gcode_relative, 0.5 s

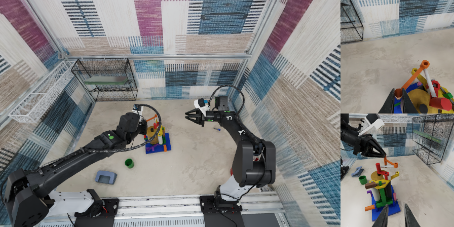R 377 -158 246, 18 97 -15, 98 -18 -3, 21. L 361 79 230, 83 -22 -52, -24 -97 2, 10. Camera -45 -60 794, 62 -1 -78, -3 -100 -1

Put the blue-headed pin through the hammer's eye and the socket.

T1 G91 G1 X0.0 Y0.0 Z0.0 A0.0 B0.0 C0.0 S21.9
T2 G91 G1 X0.3 Y-0.1 Z-0.1 A0.0 B-0.2 C0.2 S0.0
